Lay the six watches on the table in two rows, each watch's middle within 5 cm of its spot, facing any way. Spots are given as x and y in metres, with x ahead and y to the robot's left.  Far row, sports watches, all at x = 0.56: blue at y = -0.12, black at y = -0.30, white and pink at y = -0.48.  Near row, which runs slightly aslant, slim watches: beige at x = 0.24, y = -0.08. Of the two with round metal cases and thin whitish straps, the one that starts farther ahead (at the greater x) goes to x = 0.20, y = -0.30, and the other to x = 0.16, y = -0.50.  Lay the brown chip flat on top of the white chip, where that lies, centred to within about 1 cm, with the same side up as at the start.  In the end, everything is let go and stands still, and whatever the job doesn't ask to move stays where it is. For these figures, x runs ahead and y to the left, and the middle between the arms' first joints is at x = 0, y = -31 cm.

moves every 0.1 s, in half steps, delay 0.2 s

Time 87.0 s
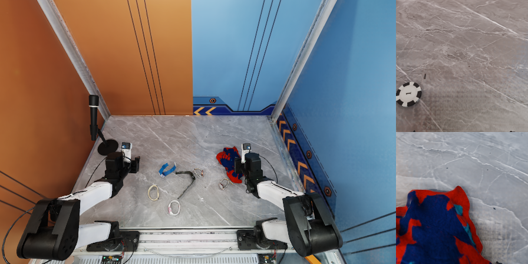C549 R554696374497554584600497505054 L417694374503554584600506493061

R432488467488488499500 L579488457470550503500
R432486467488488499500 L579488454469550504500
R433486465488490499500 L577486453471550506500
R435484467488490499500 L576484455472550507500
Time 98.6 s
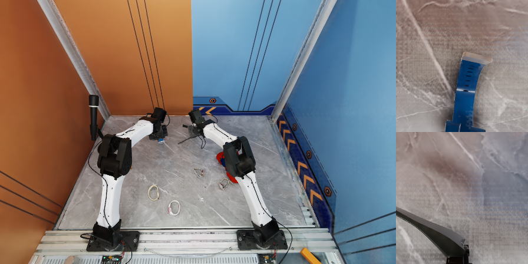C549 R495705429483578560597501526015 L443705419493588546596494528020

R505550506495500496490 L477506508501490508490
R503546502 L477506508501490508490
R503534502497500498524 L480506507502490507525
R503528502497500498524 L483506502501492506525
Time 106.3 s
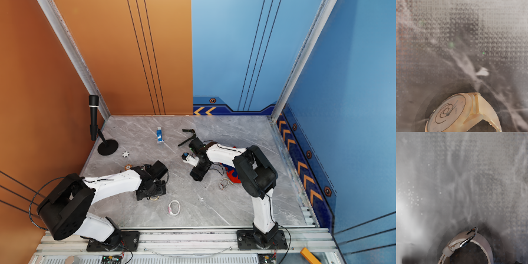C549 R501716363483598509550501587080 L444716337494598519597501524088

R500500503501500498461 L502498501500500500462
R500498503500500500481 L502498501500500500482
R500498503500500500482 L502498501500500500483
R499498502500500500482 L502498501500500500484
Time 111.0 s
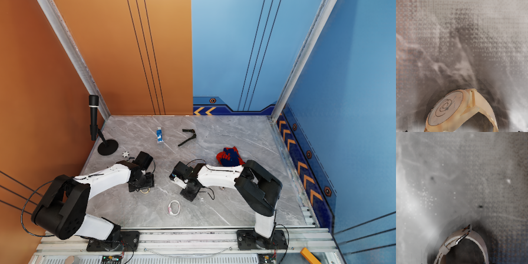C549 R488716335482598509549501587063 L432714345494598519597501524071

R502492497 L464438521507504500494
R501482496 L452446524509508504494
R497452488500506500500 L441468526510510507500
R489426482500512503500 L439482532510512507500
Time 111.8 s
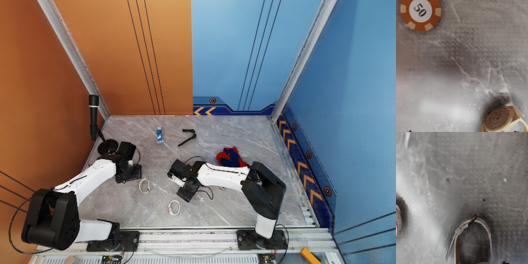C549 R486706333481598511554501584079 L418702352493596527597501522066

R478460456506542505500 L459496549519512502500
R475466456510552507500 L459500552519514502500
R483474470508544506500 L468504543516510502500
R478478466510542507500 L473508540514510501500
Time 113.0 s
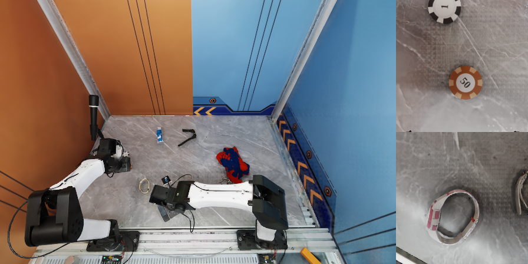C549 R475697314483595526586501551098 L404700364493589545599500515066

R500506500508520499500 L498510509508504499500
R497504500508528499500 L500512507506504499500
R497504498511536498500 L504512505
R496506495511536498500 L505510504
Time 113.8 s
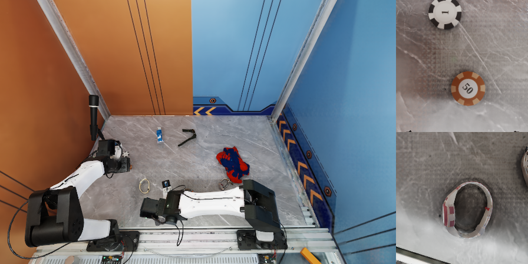C549 R472697311487594532595502531098 L403700365493588548599501513066

R505506506505504496500 L500504503
R505506506505504496500
R505506506505502496500 L501504498
R503504502 L500506497
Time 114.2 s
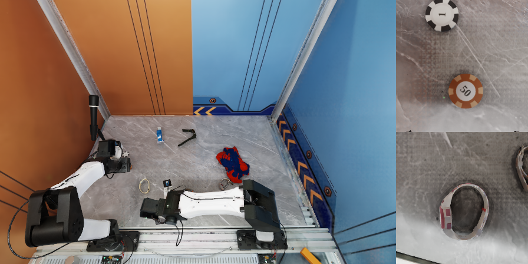C549 R473697312488593534596502528098 L404701366494587549599500512066

R502504501 L500504497
L500504497
hold
hold
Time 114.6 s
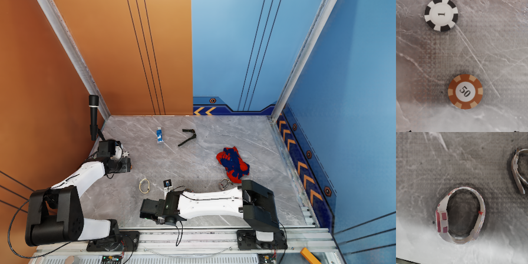C549 R473698312490593536596500528098 L404701366494587549599500512066

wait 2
R499510502 L499510504
R499520504 L500520510
R497542510 L500536523
R495560516 L502544531
R493566520 L503542537
R489564524 L501538538507498500500
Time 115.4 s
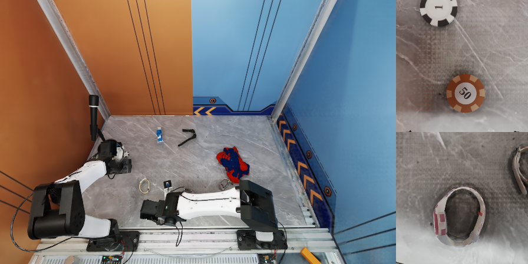C549 R473702312491593536596498528098 L403707367495589546599500512066

R487552528 L499528534509498502500
R485544526501498506500 L500524530510498500500
R487536520 L500520523507498500500
R490532517 L501516518507498500500
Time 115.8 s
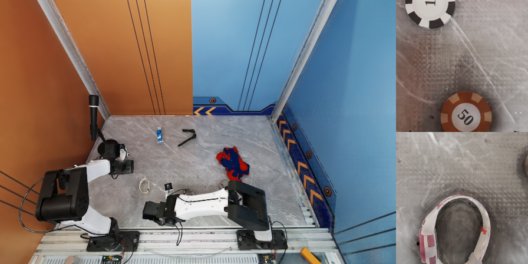C549 R473710315493593536596497528098 L403714370495589545599500512066

R494524515 L501510516507498500500
R495520514 L503508512506498499500
R499514512 L502508507
R500510510 L503506502
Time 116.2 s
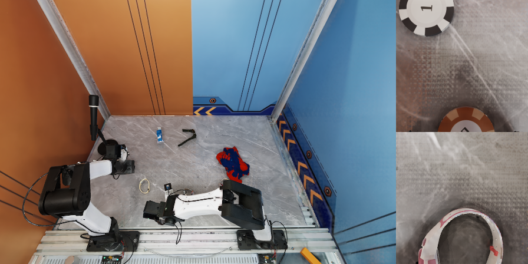C549 R472715316491593536596498528098 L403716372495588548599500512066

R502508507497498500492 L504508498
R504508508497498500492 L504508495
R504508508497498500495 L502508497
R504508505 L504508495
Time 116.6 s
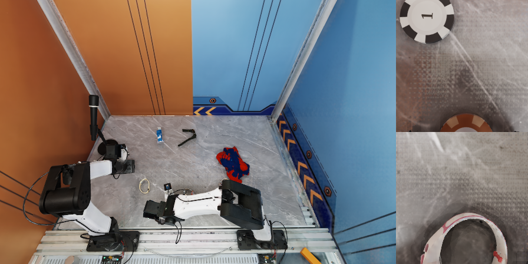C549 R471715317490593537596499529091 L403716373494587549599500512066

R502506504 L504508495
L505508494
R497502498497500500460 L505508494
R498500496497500500460 L503508492
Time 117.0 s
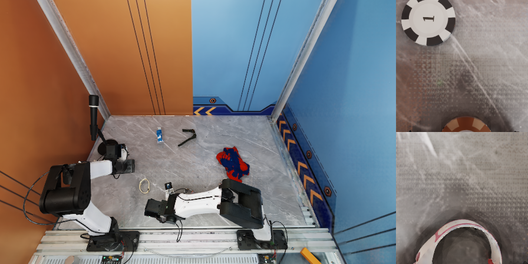C549 R472716318490593536596499529091 L403716374494586550599499513066

R500500497500500500466 L503506492
R500500497500500500482 L503506492
R500500500500500500482 L503506492
R500500500500500500482 L503506492
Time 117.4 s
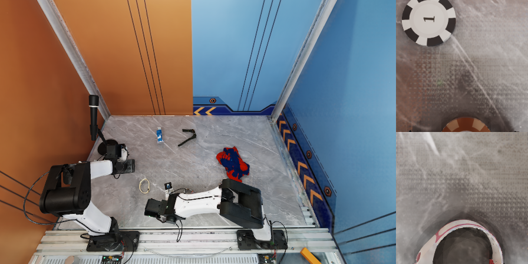C549 R472716318490593536596499529057 L403716374494586550599500513066

R501492498 L503506492
R500484500 L503506492
R500464500 L503506492
R498448499 L503506492
R496442499 L503506492
R494436501 L502506494
R494434501 L503506492
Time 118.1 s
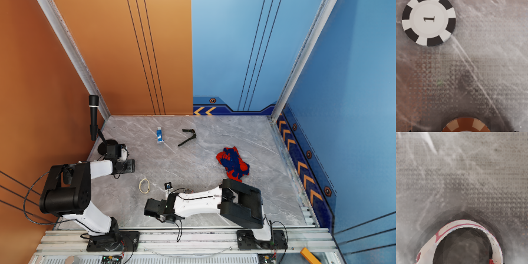C549 R472714317492593535596497529057 L403716374494586550599500513066

R496434502 L503506492
R494438501501500506490 L503506492
R496444502501500506490 L503506492
R496450502 L503506492
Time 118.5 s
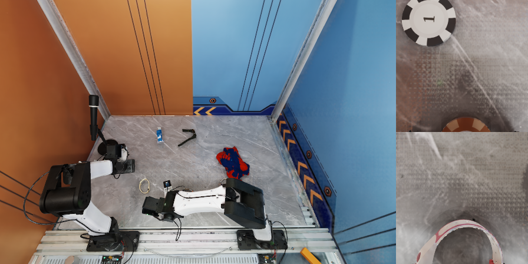C549 R472710317492593535596497529057 L403716374494586550599500513066

R496450502502502507490 L503506492
R496448502502500507490 L503506492
R493446502502500507490 L503506492
R493450502504500508490 L503506492
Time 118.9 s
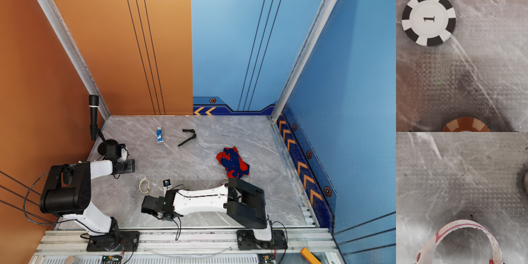C549 R472708317493594535596496529057 L403716374494586550599500513066

R492456504504502508490 L503506492
R495462504502502507490 L503506492
R495464504502500507490 L503506492
R492464504504500508490 L503506492
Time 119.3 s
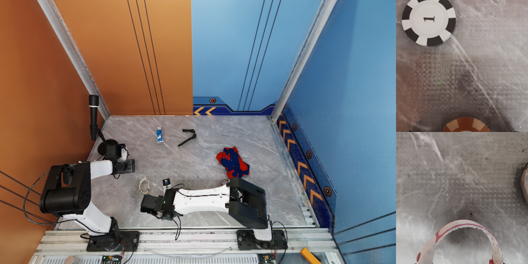C549 R472706317493594535596496529057 L403716374494586550599500513066

R492464504503502510490 L503506492
R492466504502502507490 L503506492
R495476504502500507490 L503506492
R499490502 L503506492
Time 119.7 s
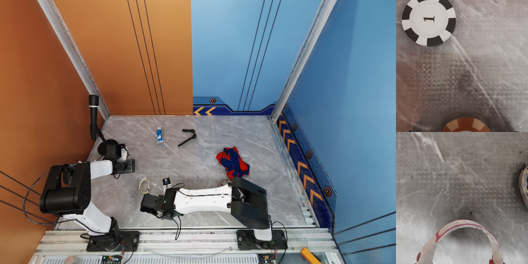C549 R471702317491593535596499529057 L403716374494586550599500513066

R504502501 L503506492
R506508502 L503506492
R507510500 L503506492
R507510500 L503506492
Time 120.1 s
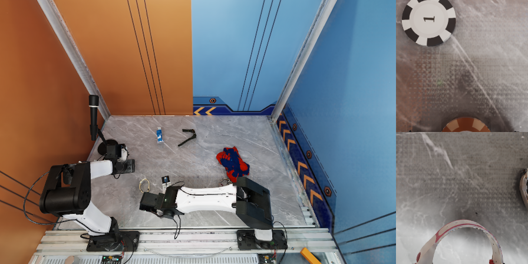C549 R470700317489593535596501529057 L403716374494586550599500513066

R507508500 L503506492
R503506502 L503506492
L503506492
L503506492
L503506492
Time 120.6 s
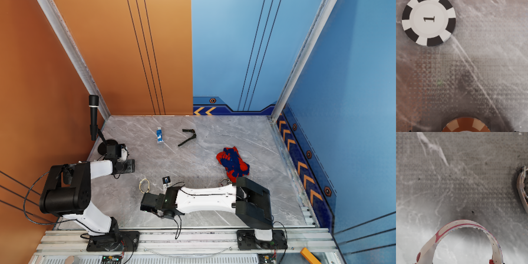C549 R471701317490593535596499529057 L403716374494586550599500513066

L503506492
R505500516 L503506492497500500462
R514502531 L503506492497500500462
R528502553500502500490 L503506492496502499479
R535498566 L502506491496500499491
R531492568 L500506493497500500491
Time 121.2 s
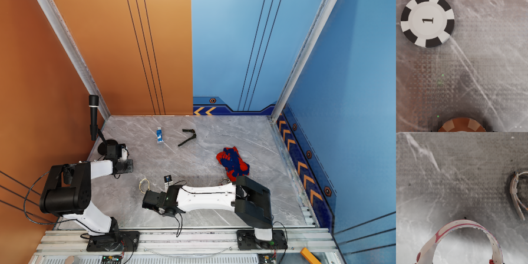C549 R475703322493593536596497527057 L403716374494586550599500513038

R530492567499494504490 L501504496497500500491
R527494565498492506490 L501504496
R525498561496490505490 L501504496
R525500561496490505490 L501492496
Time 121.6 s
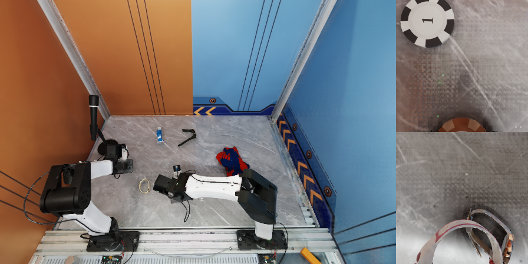C549 R483703335495593537597496524057 L403716374494586550599500513038

R520498560497490508490 L501480496
R520498560497490508490 L496452505
R520496560497490508490 L492426514
R506494539497490508490 L489424522
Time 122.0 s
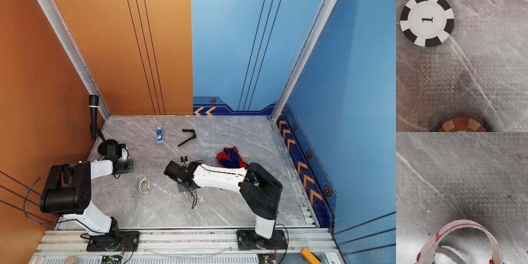C549 R490704347496593537597495523057 L404716373494587548599500513038

R506496539497490508490 L473412552512496501490
R509498544497490508490 L461398583522496504490
R502498534497490508490 L463400590525496506490
R510500547497492508490 L458418593525496506490
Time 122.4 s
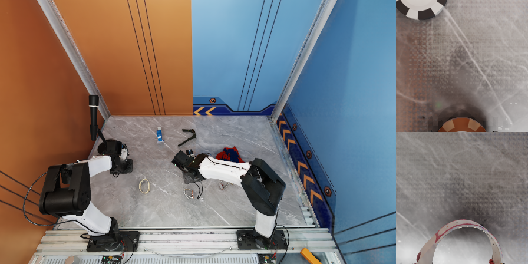C549 R495704355495593536597496524057 L404712372497592538599498513038

R509502552497490508490 L457438585520496507490
R512504564497490508490 L456446582520494507490
R517504575498492509490 L457440581524494508490
R513506577498492509490 L467438568526496509490
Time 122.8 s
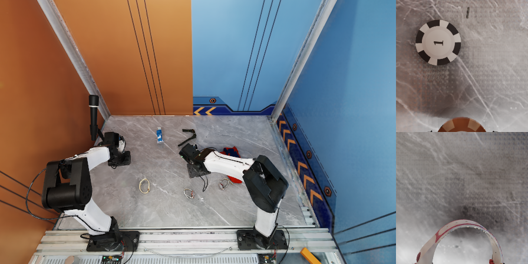C549 R502704363495593536597496523057 L401709379496593538599498515038

R508506576498490509490 L471438558526496509490
R509506579498490509490 L472440554526496509490
R509506579500490507490 L472440554526496509490
R511506578500490507490 L471440556527498510490
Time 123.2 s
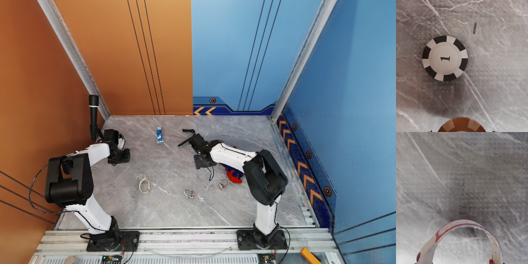C549 R509705375496593536598496521057 L400709381496593537599498516038

R511506578500490507490 L471440556527498510490
R511506578498490509490 L475444551526498509490
R514508578497490508490 L481456538520498507490
R515510576497490508490 L488470523514500505490
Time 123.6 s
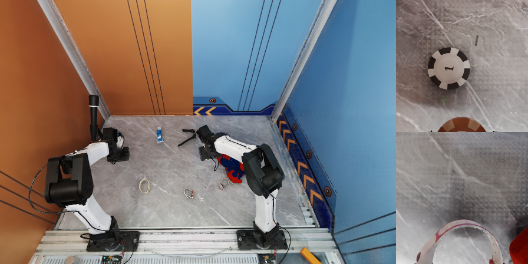C549 R515705388496593537598496521057 L398705385495590542599498516038

R518512573495490506490 L492478511509500504490
R519514569495490506490 L495486504506500502490
R519514569495490506490 L499490502
R519516569494490505490
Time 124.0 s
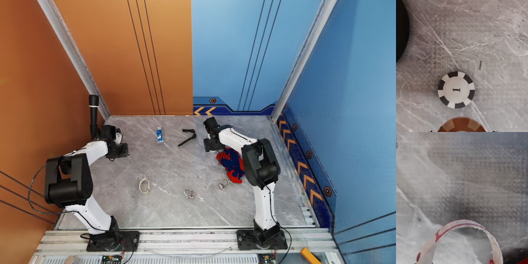C549 R521705401495593538598497520057 L397702388493588548599499516038

R520518570494490505490 L501504496
R520524567494490505490 L502506494
R519530562492490507490 L502506494
R512540554492492507490 L502506494
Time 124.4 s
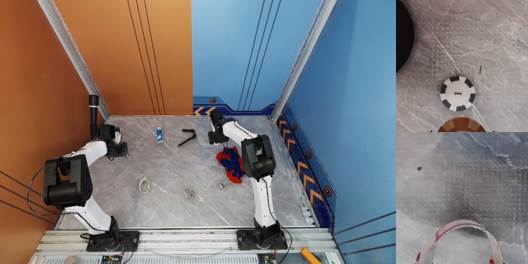C549 R527706412496592538598496520057 L397701388493587549599499516038

R504546548492492507490 L501506496
R495550534492492507490 L501506496
R488550526494490508490 L501506496
R485546516494492508490 L501506496
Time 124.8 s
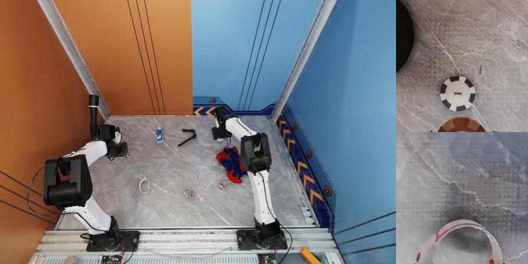C549 R533711423496593537598496520057 L397701388493587549599499516038

R483540512497492508490 L501506496
R482530511498494509490 L501506496
R480524510500494510490 L501504496
R480516510500494510522 L502504497
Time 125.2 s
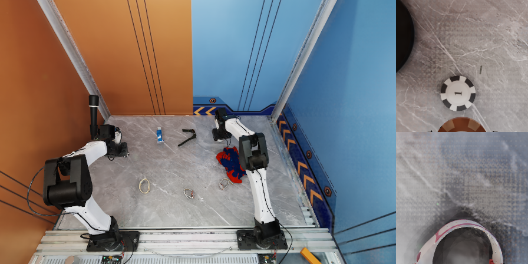C549 R534716424497594535598496521057 L396701388493587549599499516038

R480510510500494510522 L502502497
R481508508498494509518
R481504508498494509500
R483492502498494509500
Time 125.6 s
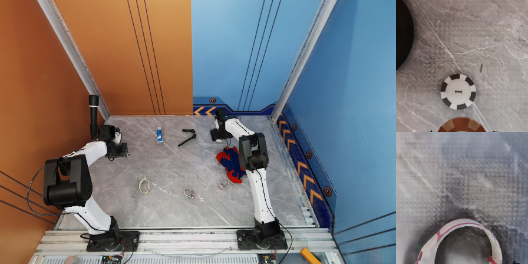C549 R533715424496593535598496521078 L396701388493587548599499516038

R485488496497494508500
R488464483495498506500
R488436476497500508500
R487434480498500509500
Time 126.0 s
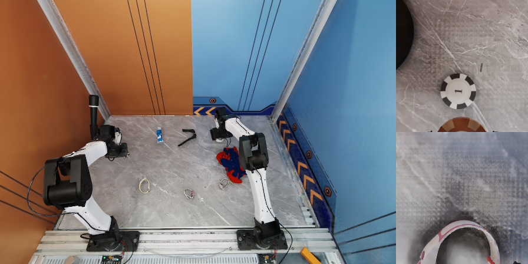C549 R533714424496594535598496522078 L396702388493587548599499516038

R484414471503506510507
R484410458503512510507
R484418448498516509505
R487432438497520508500
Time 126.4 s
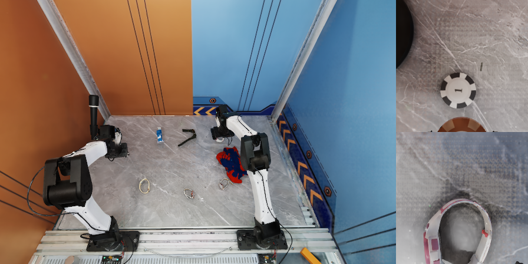C549 R534706420496594534598497519085 L396702387493588548599499516038

R481448426495524506500
R478468409492526504500
R478474406494528505500
R480480410495530506500
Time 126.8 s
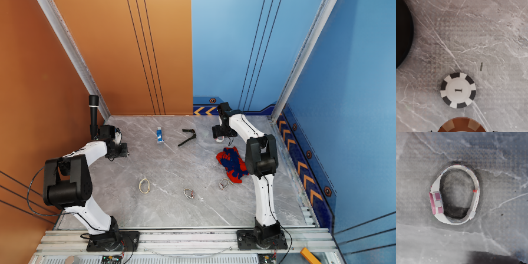C549 R535697409500595532600497508086 L396702387493588548599499516038

R483486412498532506500
R482490417498532506500
R481494418500532507500
R480494420501532508500
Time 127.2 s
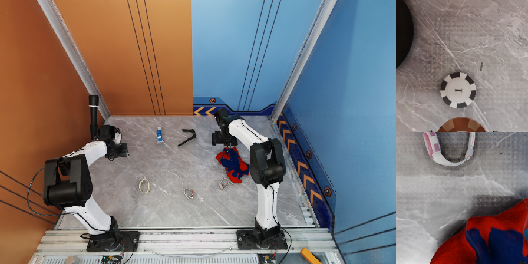C549 R535696393505596528600496494086 L396702387493588548599499516038

R481494421502532507500
R481494421502534507500
R480494423502534507500
R483496420500534507500
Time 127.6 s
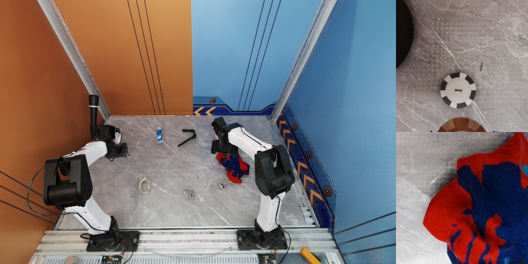C549 R534697379509596525598496480086 L396702387493588548599499516038

R485498416500534507500
R487498413498534506500
R488500409495534506500
R490502413494534505500
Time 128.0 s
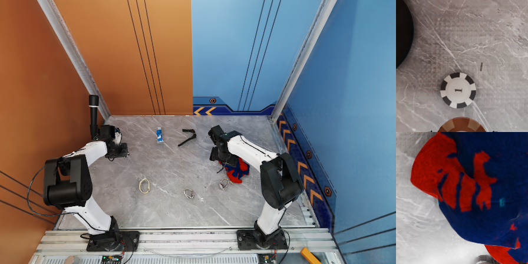C549 R532697367511596524594498466086 L396702387493588548599499516038

R493502420495532504500
R496502432495528504500
R496502442496524502500
R497502450496520502500
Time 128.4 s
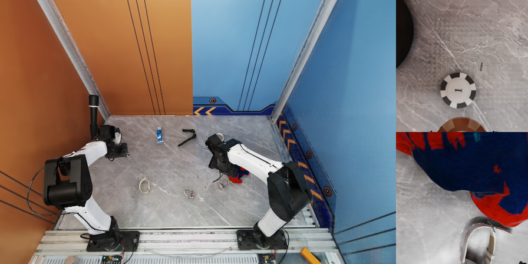C549 R531697355512597522588500453086 L396702387493588548599499516038

R497502458494518501500
R499502462494516501500
R498500466494514501500
R499500472494510501500
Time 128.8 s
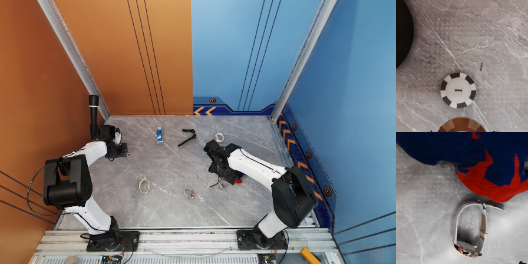C549 R531697350512597520584501446086 L396702387493588548599499516038

R499500472494510501500
R498502469494514501500
R498502466493516502500
R497502470493514502500
